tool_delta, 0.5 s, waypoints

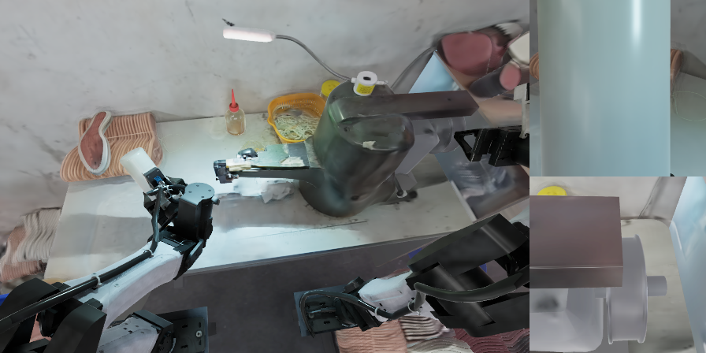R 455 395 334, -9 56 83, 99 -1 11, 92. L -250 565 289, -69 23 69, 71 2 70, 56. Camera 699, 2 87 50, 100 -3 0

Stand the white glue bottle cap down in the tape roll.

R500500500 L488495497501501499459
